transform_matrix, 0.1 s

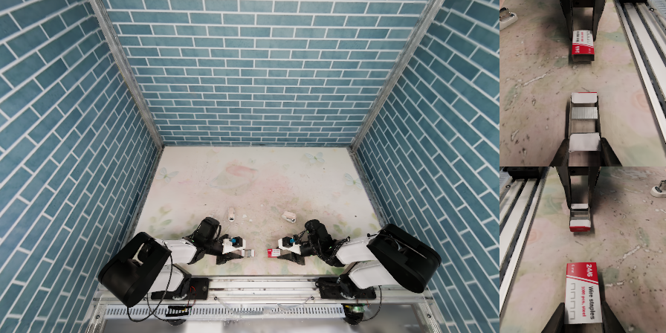R 124 -70 21, 2 85 -52, 100 -2 0, 31. L 125 90 20, -1 -83 -56, -100 1 0, 28. Camera -133 65 884, 63 -1 -77, -1 -100 1
right matrix: 0.010 1.000 0.016 0.124 0.524 -0.019 0.851 -0.070 0.851 0.001 -0.525 0.021; gripper: 0.031
left matrix: -0.004 -1.000 -0.008 0.125 -0.560 0.009 -0.828 0.090 0.828 0.001 -0.560 0.020; gripper: 0.028

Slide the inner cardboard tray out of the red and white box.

right matrix: 0.018 1.000 0.001 0.119 0.545 -0.011 0.838 -0.075 0.838 -0.015 -0.545 0.015; gripper: 0.029
left matrix: 0.013 -1.000 -0.011 0.120 -0.562 0.002 -0.827 0.093 0.827 0.017 -0.562 0.015
